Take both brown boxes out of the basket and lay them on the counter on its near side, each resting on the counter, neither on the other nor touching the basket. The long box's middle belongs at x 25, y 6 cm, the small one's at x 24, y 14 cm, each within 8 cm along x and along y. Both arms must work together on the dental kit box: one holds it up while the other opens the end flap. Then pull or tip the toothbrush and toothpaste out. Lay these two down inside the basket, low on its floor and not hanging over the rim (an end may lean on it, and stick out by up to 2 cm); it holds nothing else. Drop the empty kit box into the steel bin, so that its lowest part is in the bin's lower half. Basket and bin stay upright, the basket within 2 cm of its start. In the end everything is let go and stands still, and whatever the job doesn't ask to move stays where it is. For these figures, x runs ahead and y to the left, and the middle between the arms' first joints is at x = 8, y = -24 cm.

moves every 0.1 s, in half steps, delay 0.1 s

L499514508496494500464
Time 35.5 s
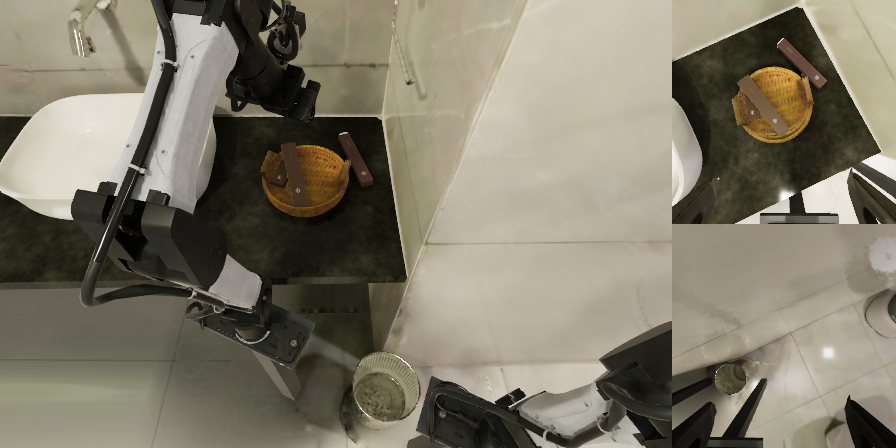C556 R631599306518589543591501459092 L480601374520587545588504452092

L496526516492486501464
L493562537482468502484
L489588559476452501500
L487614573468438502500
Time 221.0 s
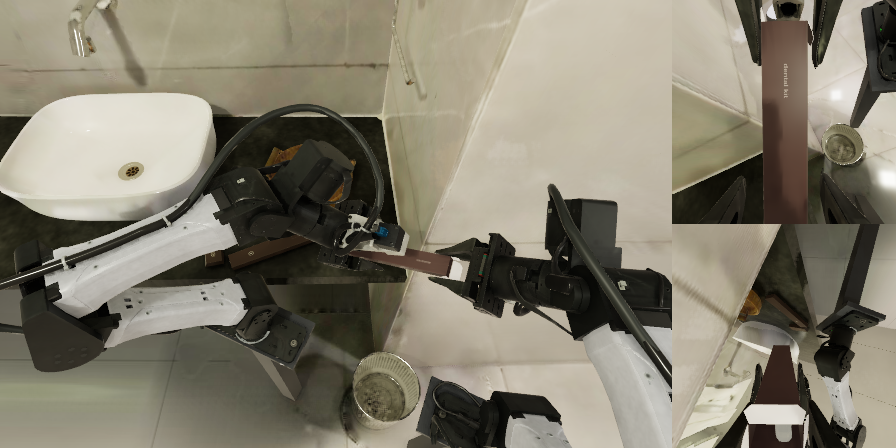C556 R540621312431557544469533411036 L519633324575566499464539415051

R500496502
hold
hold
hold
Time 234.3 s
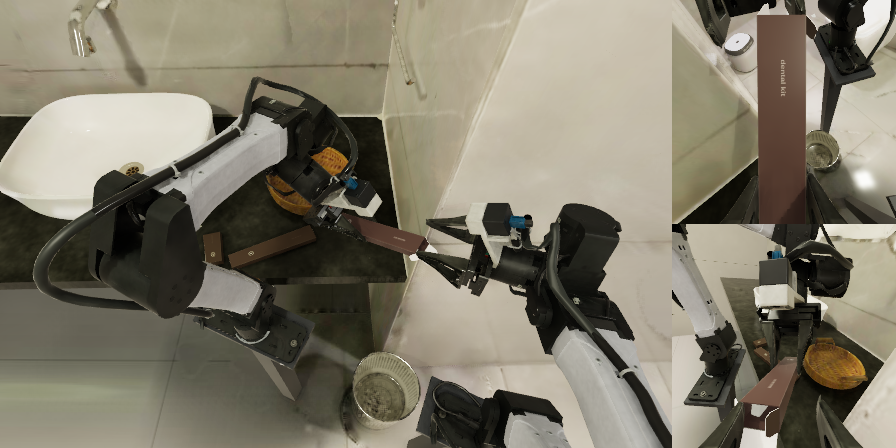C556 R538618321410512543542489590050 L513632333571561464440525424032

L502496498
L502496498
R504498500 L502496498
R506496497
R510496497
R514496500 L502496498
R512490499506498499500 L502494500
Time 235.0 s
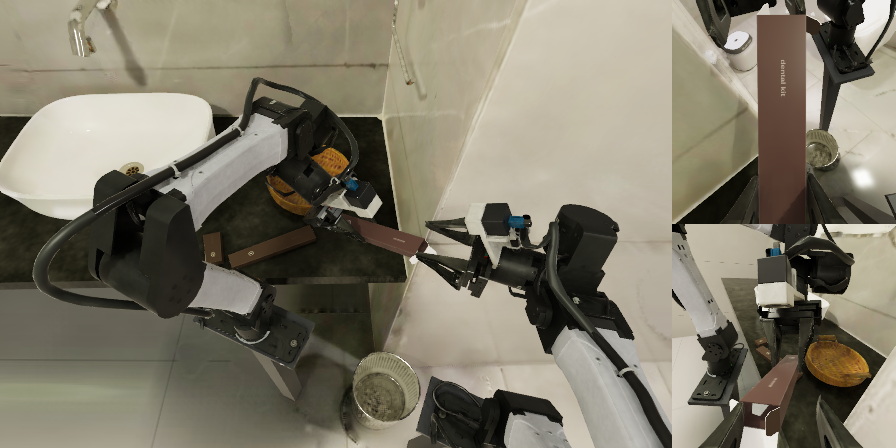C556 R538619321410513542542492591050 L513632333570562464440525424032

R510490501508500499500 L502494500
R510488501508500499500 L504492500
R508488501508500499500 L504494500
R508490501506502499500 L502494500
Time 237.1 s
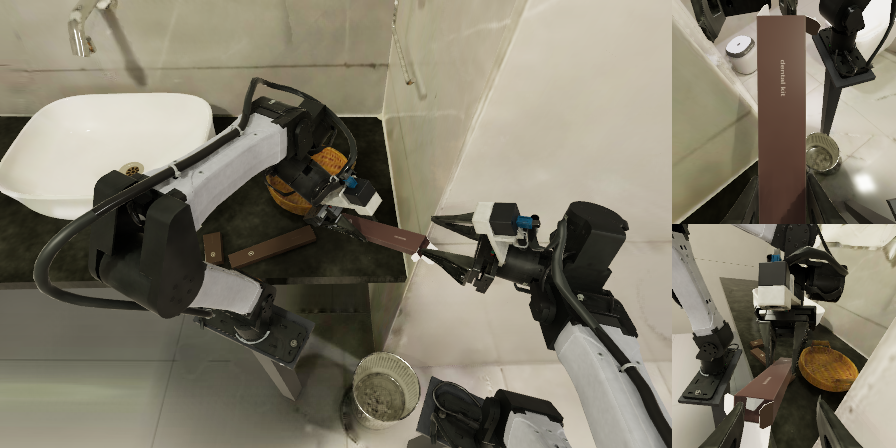C556 R540617322410510543541485590050 L513631333572560464441525424032

R496508501492500501500
R496508501492500501500
R496506501494500501500
R498504500
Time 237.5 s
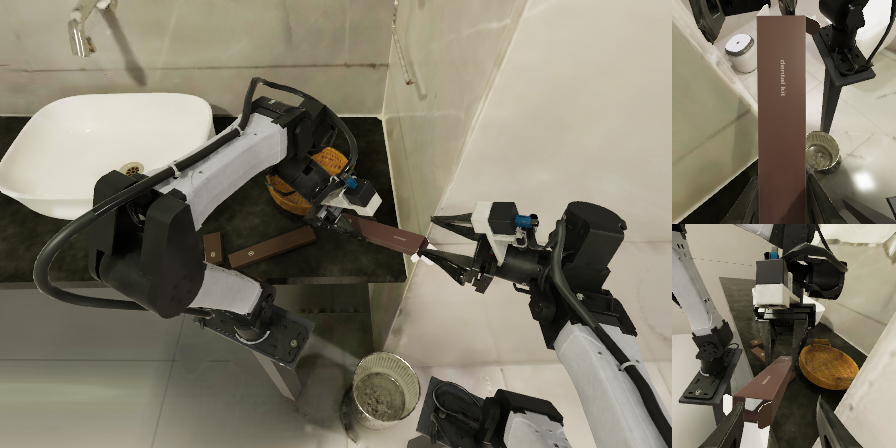C556 R539617323411511543542487590050 L513632334571561465440525424032

hold
hold
hold
hold
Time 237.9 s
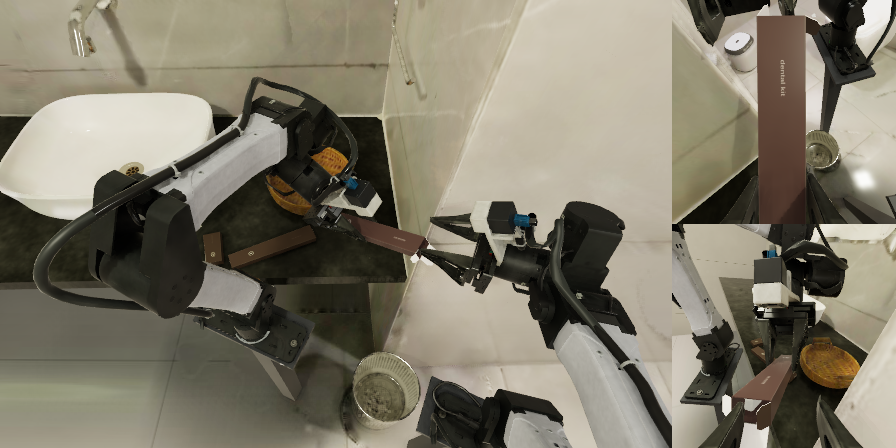C556 R539618323411511543542489590050 L513632334571561464440525424032

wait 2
R505492491
R514482484498500502500
R519482478490510513500
R519482474485520522500
R514500467459528537500 L496504503
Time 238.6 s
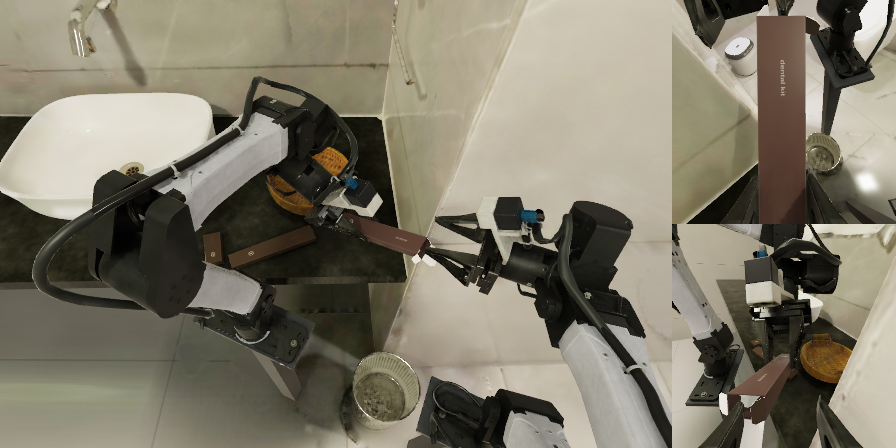C556 R542615321413510549548491587050 L515630333573557463440527425032

R510514467435530550500 L491514505501498508490
R510516471428532558500 L489520507504498513490
R511514475430534560500 L489520507504498513490
R509512479432534558500 L489520507504498513490
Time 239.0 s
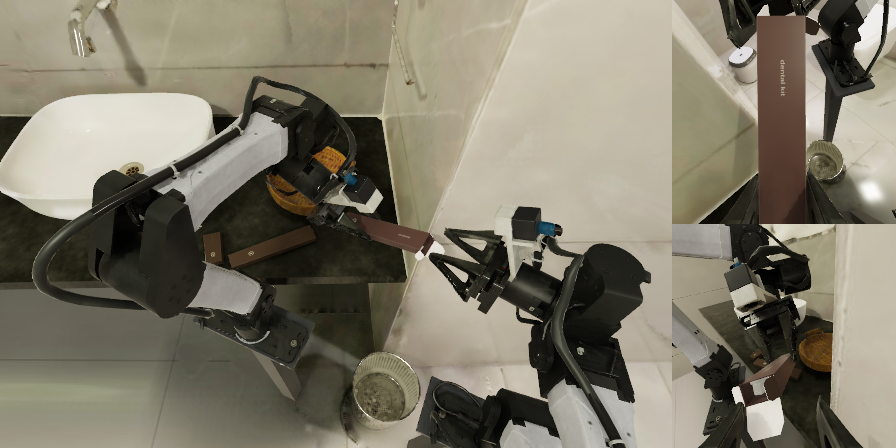C556 R543616316422507563562526574050 L515629332574556462440528425032

R506516481434534558500 L491518505503498510490
R504514484437536557500 L494512503501498508490
R502512486441536555500 L496508501
R503506490443538553500 L498506500
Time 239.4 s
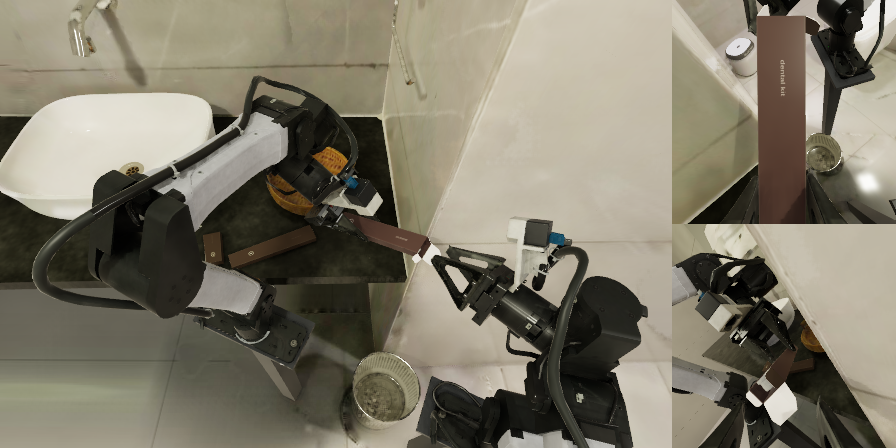C556 R542619312432511573562561548050 L514631333572560464440527425032

R505494493449542552500
R507482495454544549500
R510472497460546549500
R511474507473540539500
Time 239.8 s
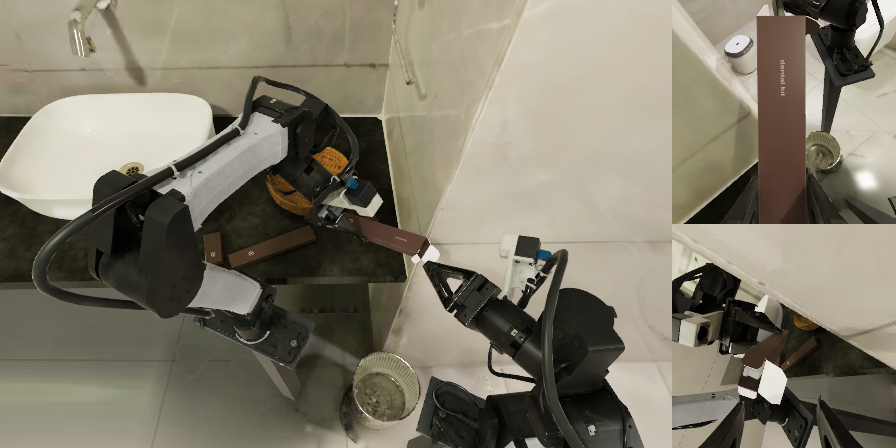C556 R538623309443525578550586509050 L514631333571560464440526425031

R510478515486532529500
R510480513496520518500
R507478509502510512500
R502476502507502511500
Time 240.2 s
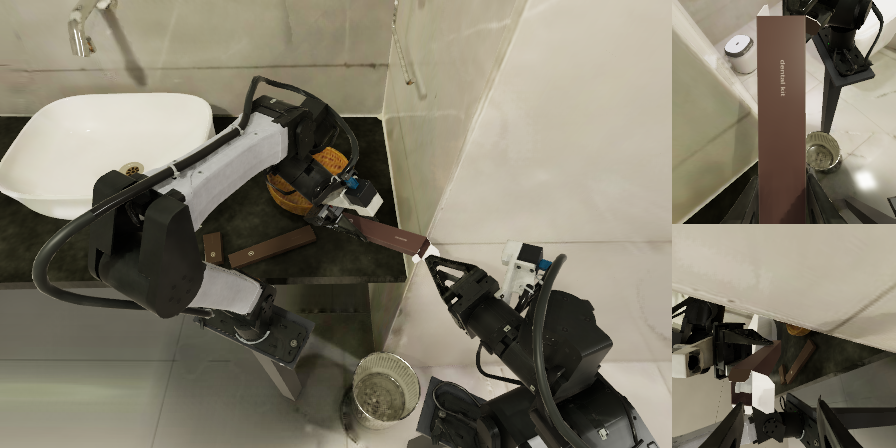C556 R539624310453527584542590494050 L514631333571560464440526425031

R494476497507498509500
R493478495505496507500
R491478495507494507500
R491480495505494505500
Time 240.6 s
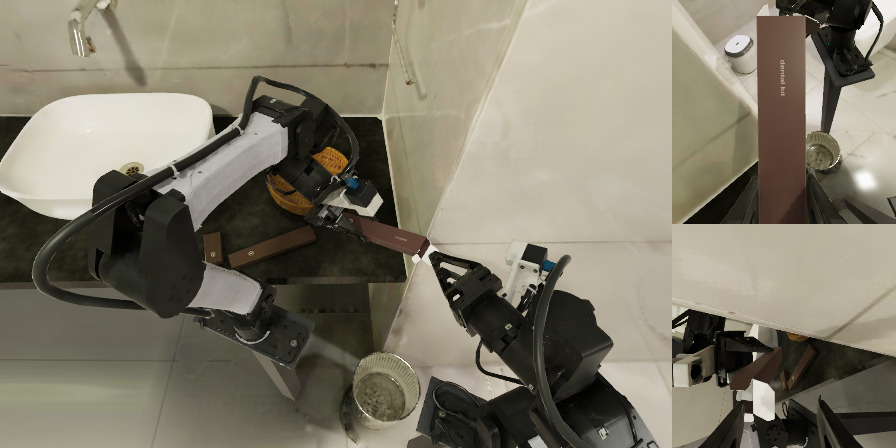C556 R540623311454526585540591494050 L514631333571560464440526425031

R491484493505492505500
R493488493504494502500
R493488493504494502500
R497490496
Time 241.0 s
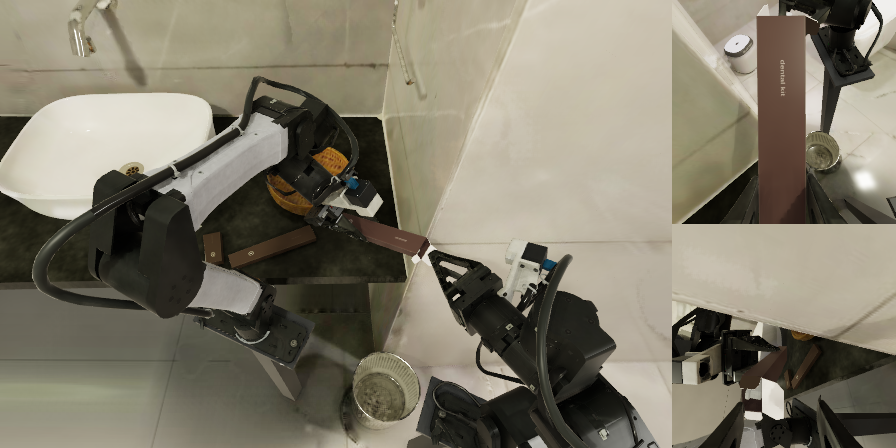C556 R539622311452524584540592496050 L514631333571560464440526424031

R498494498
hold
hold
hold
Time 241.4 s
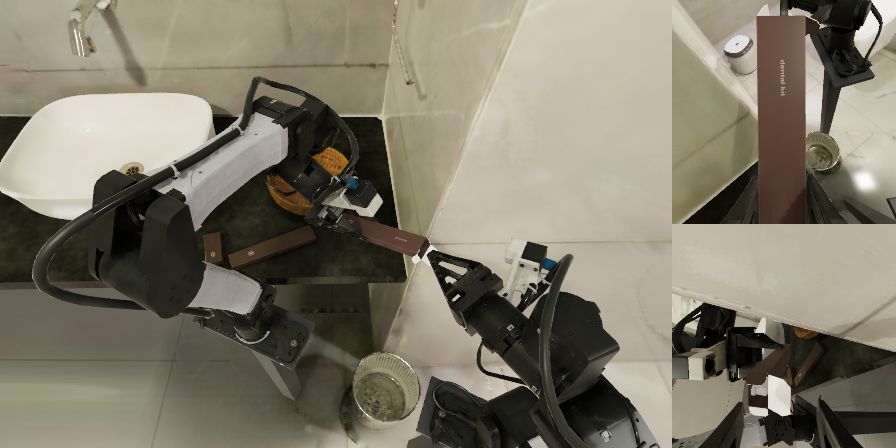C556 R539621310450523584539592498050 L514631333571560464440526424031

hold
R497506508
R492512515
R495520522
R499536524491502495500
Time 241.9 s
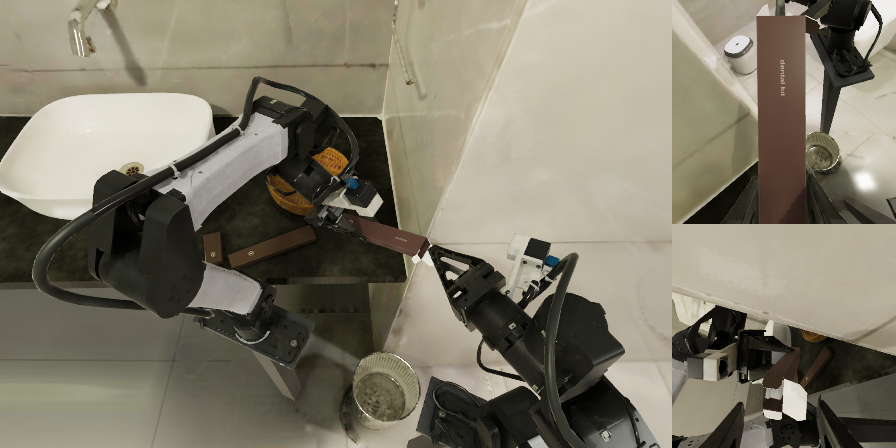C556 R538617311450517585537593503050 L514631333571560464440526424031

R503542525487502494500
R509538525489500495500
R504536517491498495500
R497534508491496495500
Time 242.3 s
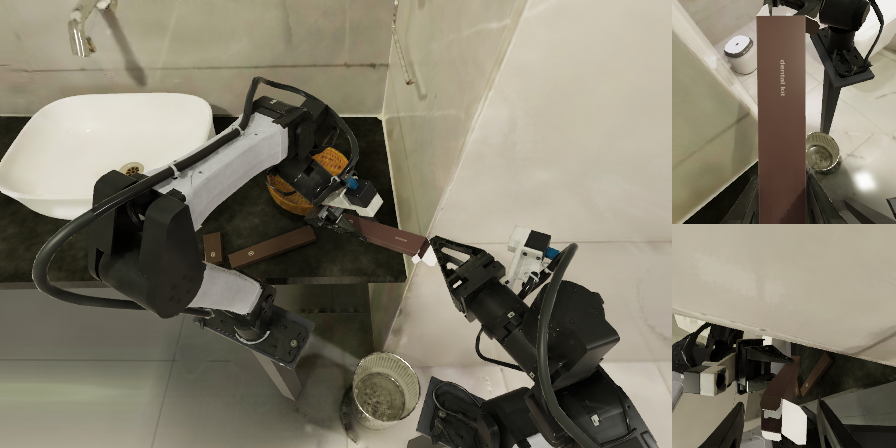C556 R540618315452519586537593500050 L514631333571560464440526424031

R494534503493494495500
R496534503493496493500
R497534506491498493500
R499536506491500493500
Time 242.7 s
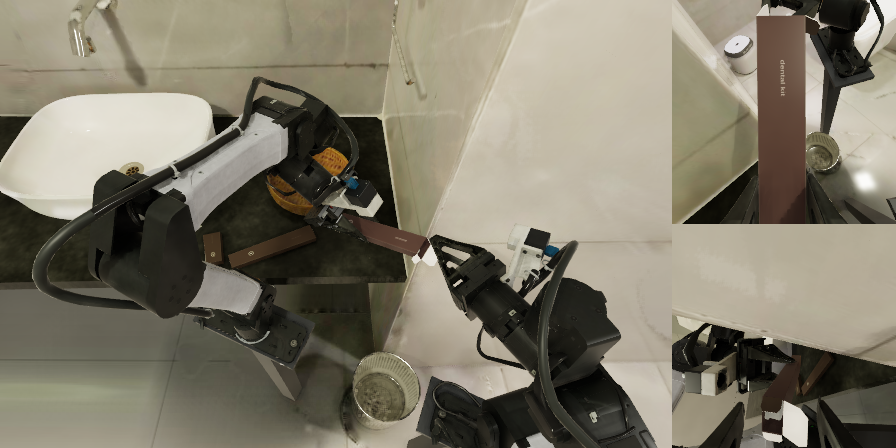C556 R539618315450519585537593501050 L514631333571560464440526424031

R500534504493500495500
R500528502494500497500
R500518502
R500510502
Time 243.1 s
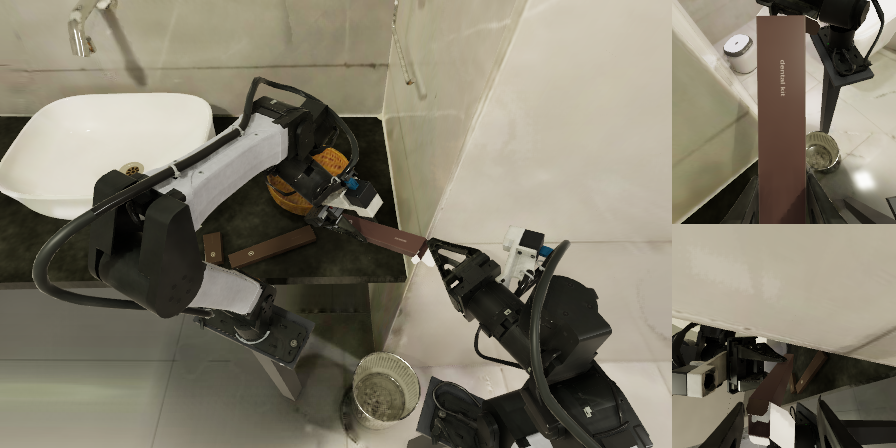C556 R539621315450522584538592499050 L514632333571561464440525424031

R500510500
R502508500 L500496500
R502508500 L502496500
R500506500 L502494500
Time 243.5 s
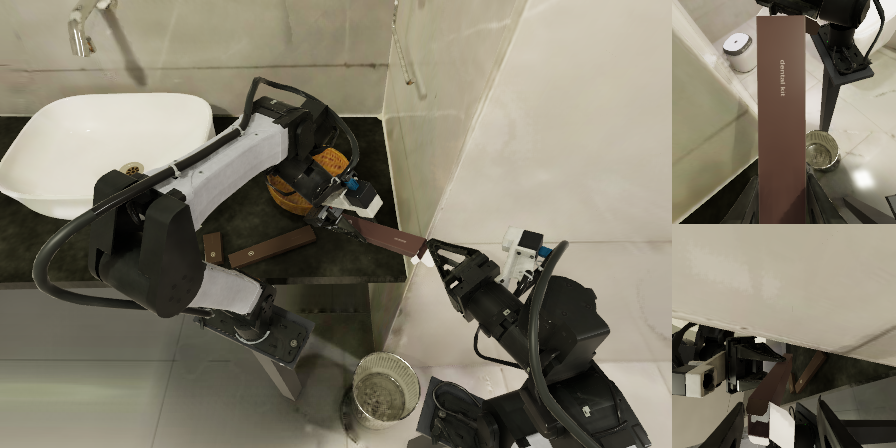C556 R539621315450522584538592499050 L513632333570561464439525424031

R500506500 L502494498
R502504500 L502494498
L502494500
L502494498
R498500500 L502494500
R496494501 L502494500
R492496497 L502494500
R491496493 L504494500
R493498491 L502496500
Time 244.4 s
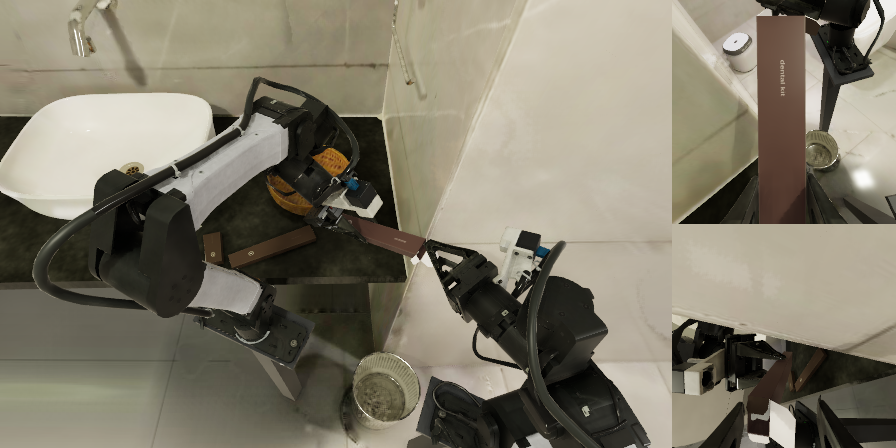C556 R538621315449522583539592499050 L514632333571561464440525424031

R497498490
R499500490
R499500492
R505502495
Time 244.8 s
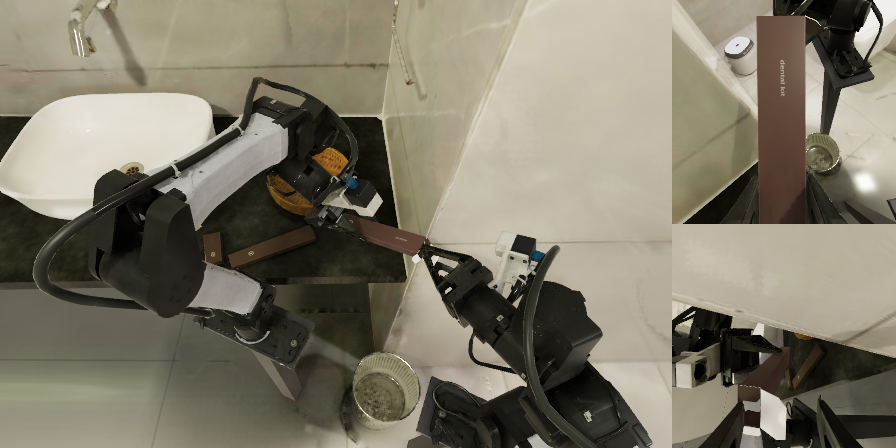C556 R537622313450524583540592498050 L514631333572559463440526424031

R506504497
R506498497 L498504502
R502494496 L498504502
R502492498 L498504502
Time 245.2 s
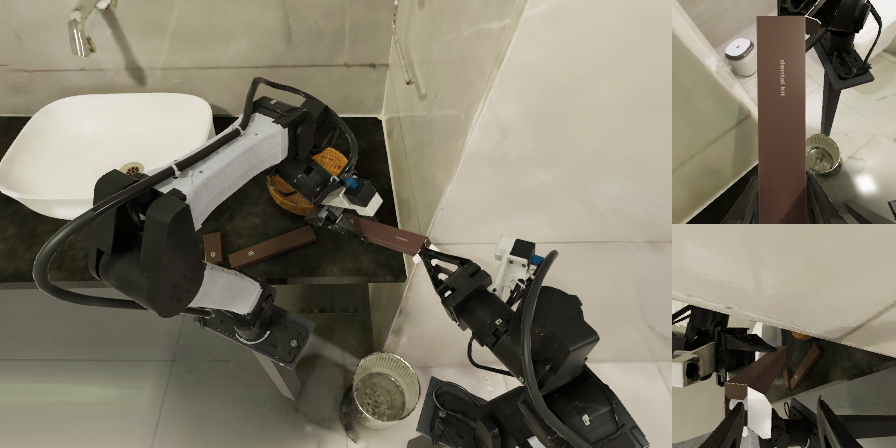C556 R537624313450524583540591498050 L514631333572559463440526424031

R502492498 L498504502
R502492498
R502492498
R502492498
R502492498
R500492498
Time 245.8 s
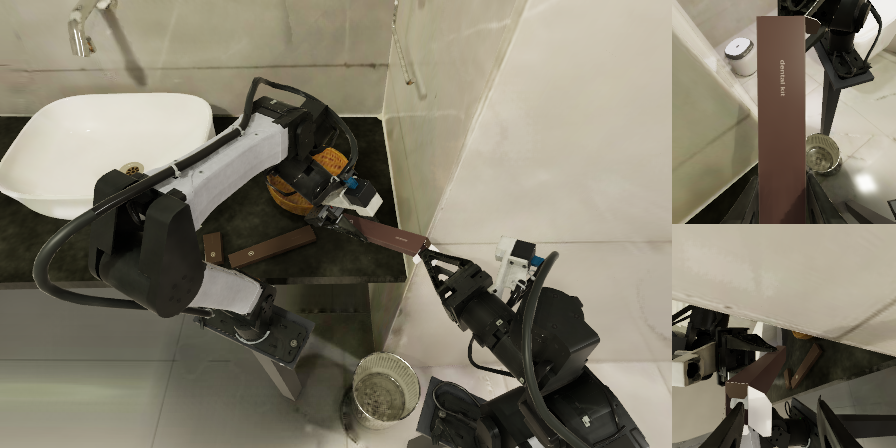C556 R537624313450523583539592498050 L514631333572559463440526424031

R500492500
R500492500
R500492500
R500492500
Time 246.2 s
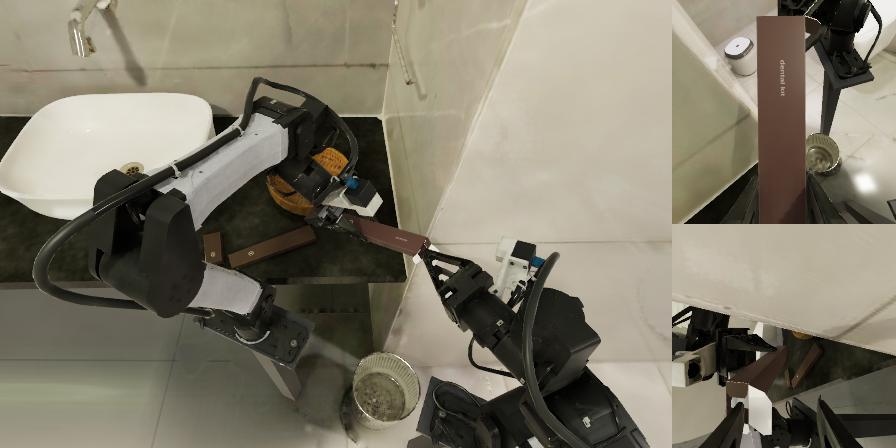C556 R537624313450523583539592497050 L514631333572559463440526424031

R500492500
R500492500
R500492500
R500492500
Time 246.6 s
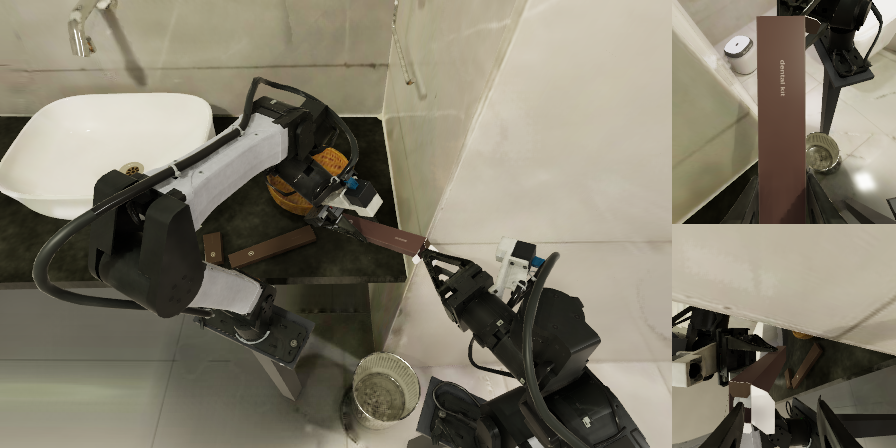C556 R537624313450523583539592497050 L514631333571560464440526424031

R500494500
R498492500
R496490500
R496490501
R496488501
R498488502
R498488502
R500488504
R500488502
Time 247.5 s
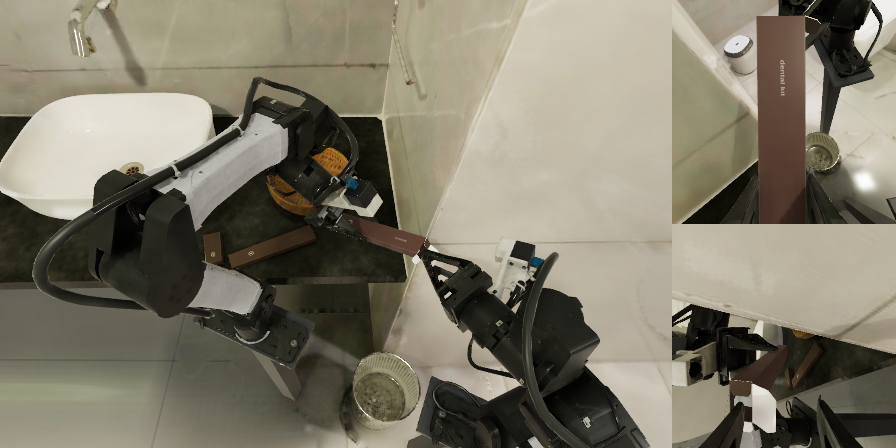C556 R537624313450523583539592497050 L514632333571560464440526424031

R500488502
R500488504
R498490502
R498496502
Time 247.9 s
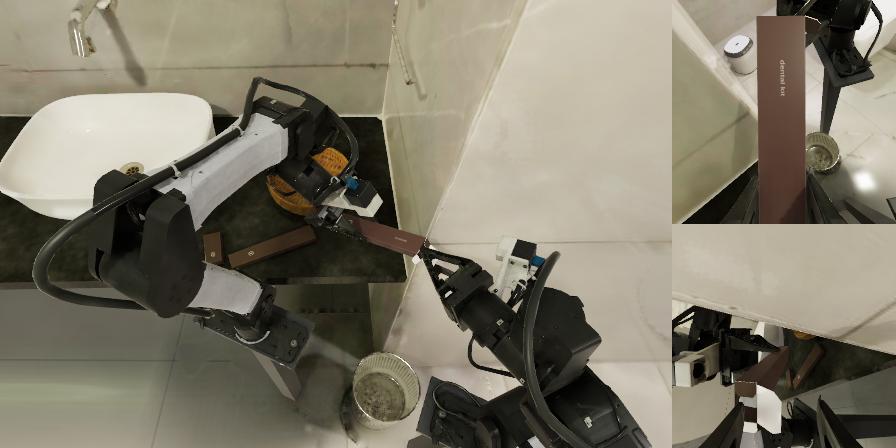C556 R537623313450523584539592498050 L514632333571560464440526424031

hold
hold
hold
hold
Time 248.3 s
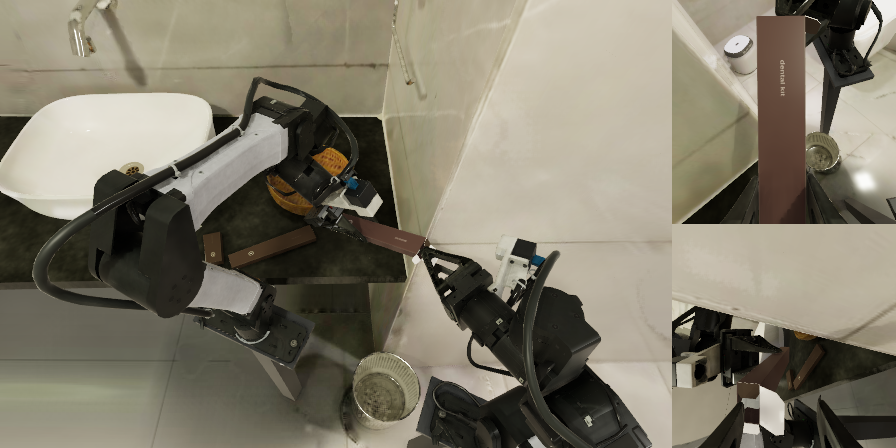C556 R537623313451523584539592498050 L514632333571560464440526424031

hold
R498500500
R496502501
R496504503
R496508503
R496512503
R494512503
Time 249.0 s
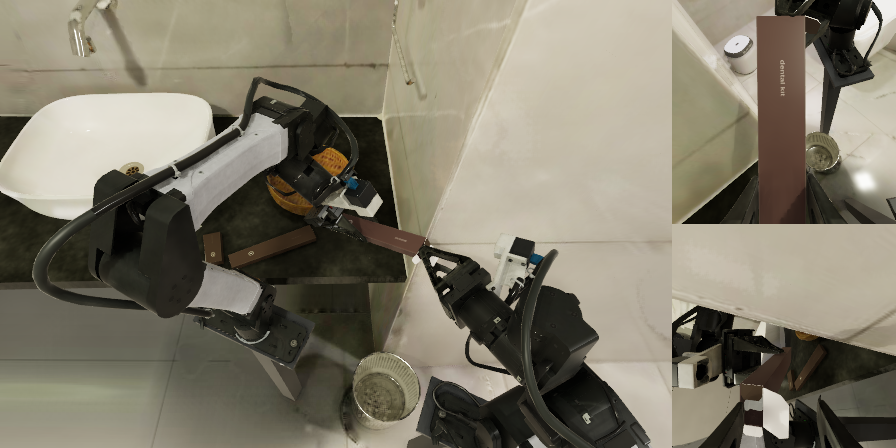C556 R536622313451522584539592498050 L514631333571560464440526424031

R496512503
R496514501
R496514500
R496514500
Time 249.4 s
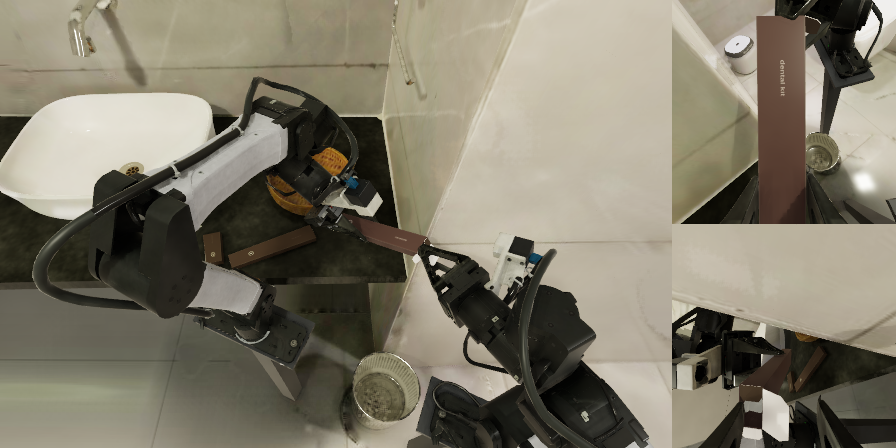C556 R536622314451522585539592498050 L514631333571560464440525424031

R496514500
R496514500
R496514500
R496514498
R498512498
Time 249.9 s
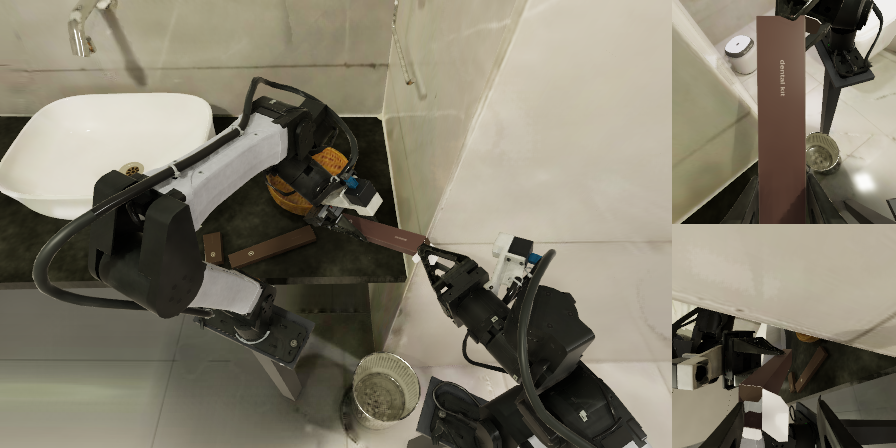C556 R536623314451522584538592499050 L514631333571560464440525424031

R498510498
R500508498
R500506500
R500506500
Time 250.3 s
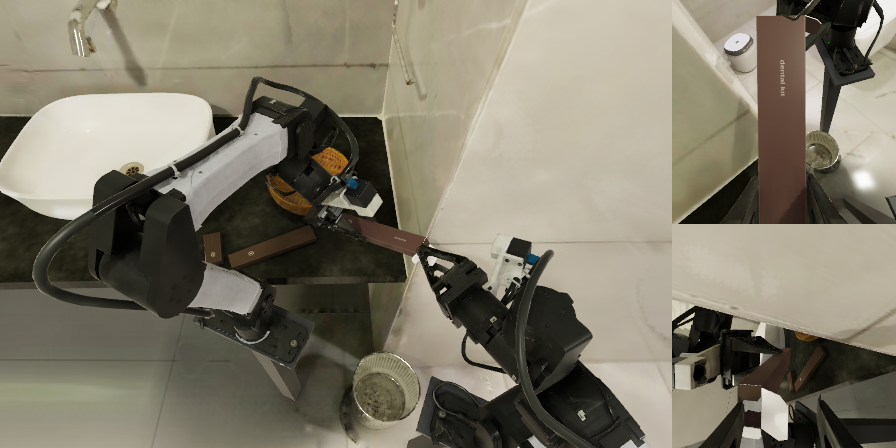C556 R536623314451522584538592498050 L513632333571561464440525424031

R500504500
R500504500
L502496498
L502496498
R502504498
R504506499
R502508498
R500510500
R498510502
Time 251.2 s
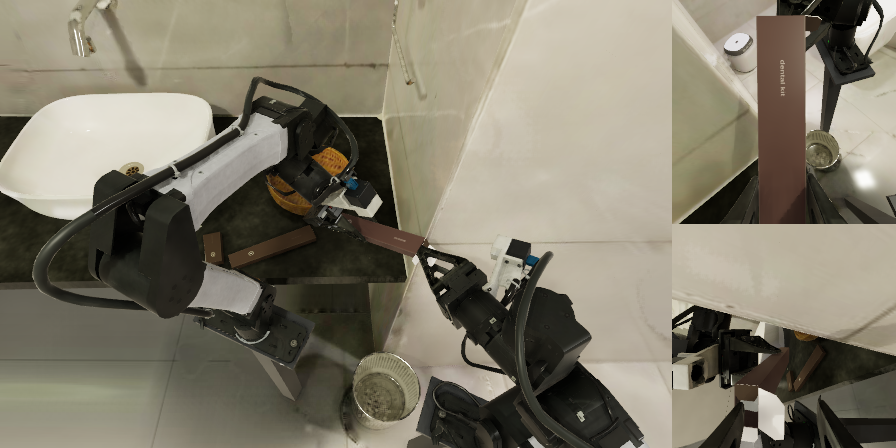C556 R536624314451522584538592498050 L513632333571561464440526424031

R498512502
R500510502 L502496498
R500508502 L502496498
R500508500 L502496498
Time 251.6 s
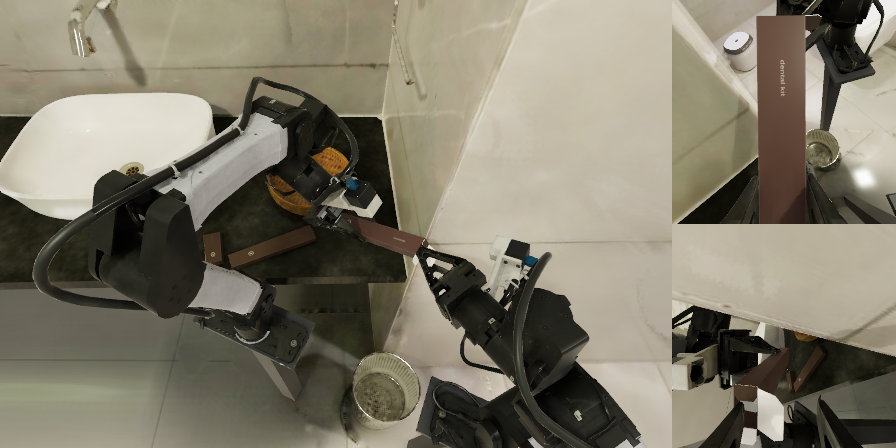C556 R536624314451522584538592499050 L513632333570562465440526424032

R500508500 L502496498
R500508500 L502496498
R500508500 L502496498
R500508500 L502496498
R500508500 L502496498
R500508500 L502496498
R500508500 L502496498
R500508500 L502496498
R500506500 L502496498
R500506500 L502496498
R500506500 L502496498
R500506500 L502496498
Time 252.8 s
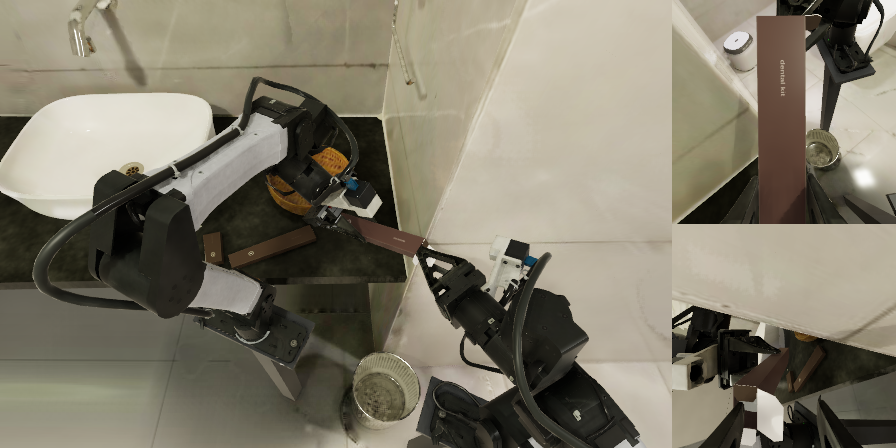C556 R536625314451521584538592499050 L513632334570562465440526424032

R500506500 L502496498
R500506500 L502496498
R500504500 L502496498
R500504500 L502496498
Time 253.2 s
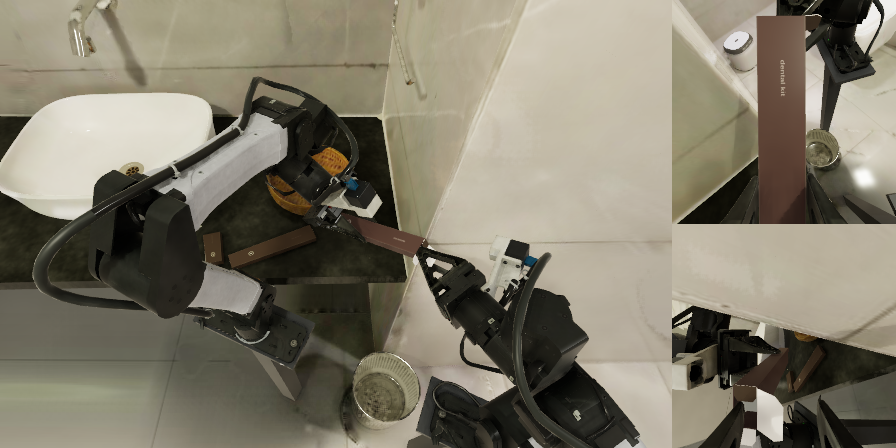C556 R536625314451521584538592499050 L513632334570562465440526424032

R500504500 L502496500
R500504500 L502496500
R500504500 L502496500
L502496498
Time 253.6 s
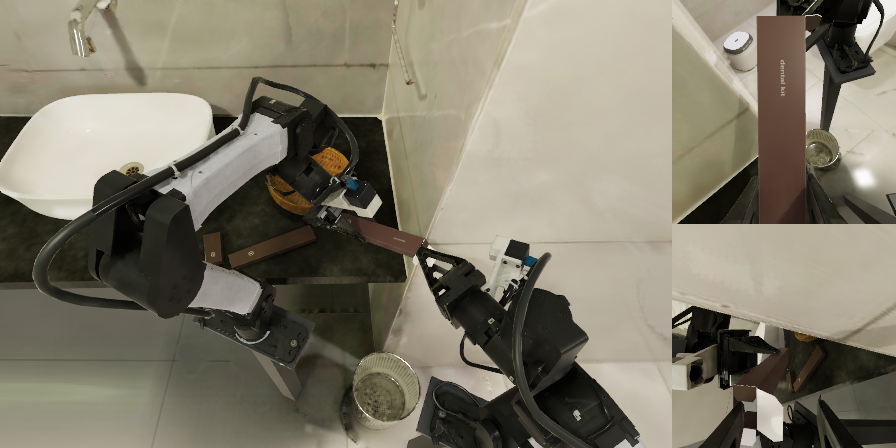C556 R536625314451521584538592499050 L513632334570562465440526424032

L502496498
L502496500
hold
hold
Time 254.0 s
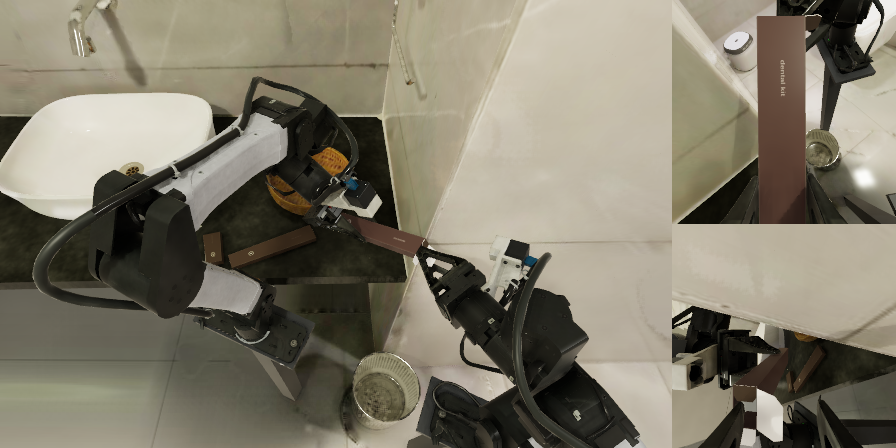C556 R536625314451521585538592499050 L513632334571561465440526424032

L502498500
L502498500
L502498498
L502496498
hold
R502502502
R504500502
R504500500
R506498501
R506496501
R508494499
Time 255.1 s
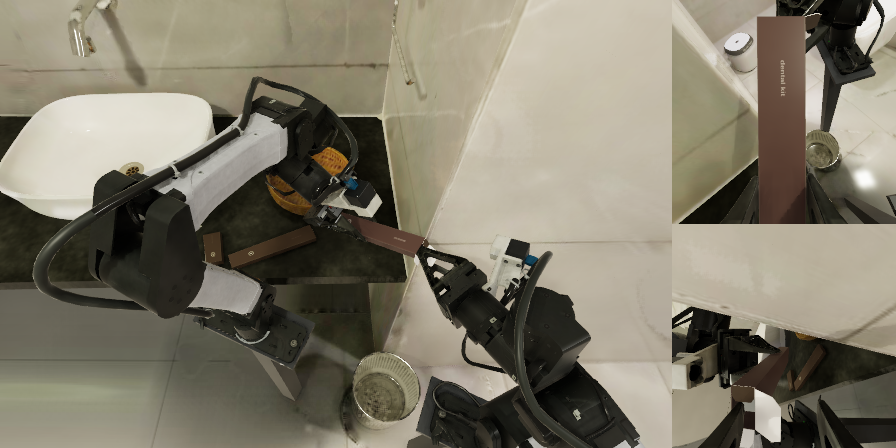C556 R536625314450521584537593499050 L513632333571561464440526424032

R510492499
R512490499
R512488499
R514486502
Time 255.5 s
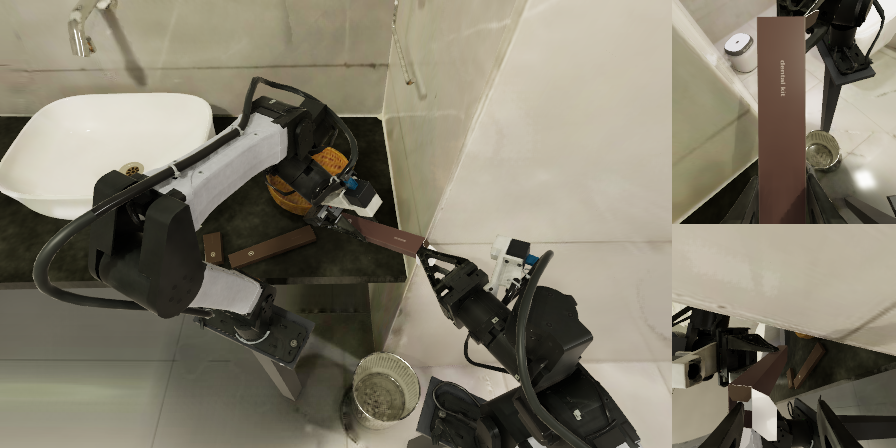C556 R536625314449522583538593499050 L513632333571561464440526424032

R514482504
R515478506
R517478508502504498500
R519478512502506498500
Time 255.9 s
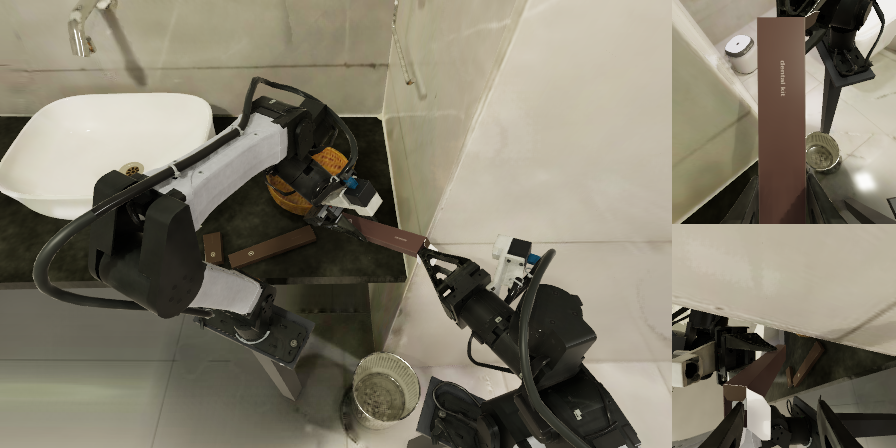C556 R537625314447522582538593499050 L514631333572560464440526424032

R520478515502508498500 L498504502
R520478519502508498500 L498506504
R520478519504510497500 L498506504
R520480517502512496500 L498506502
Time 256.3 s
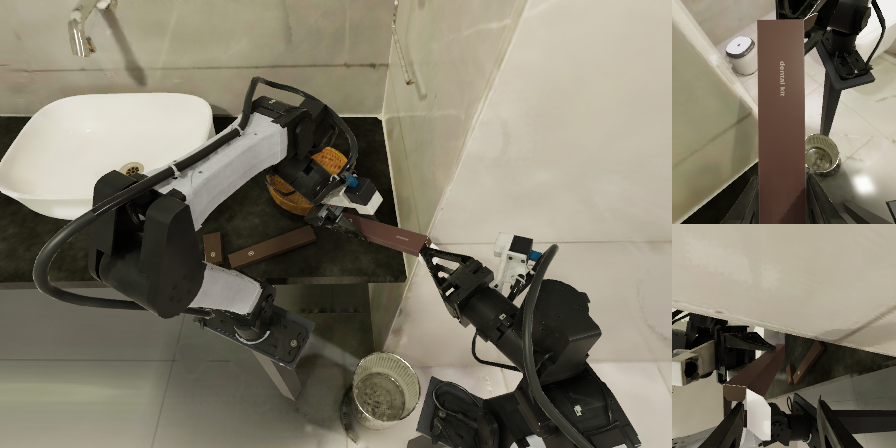C556 R538625314445523580538593499050 L514631333572559464441525423032

R520478515504512497500 L498504500
R520478515504512499500 L498504500
R520476515504514499500 L498504500
R518476514504514499500 L498504500
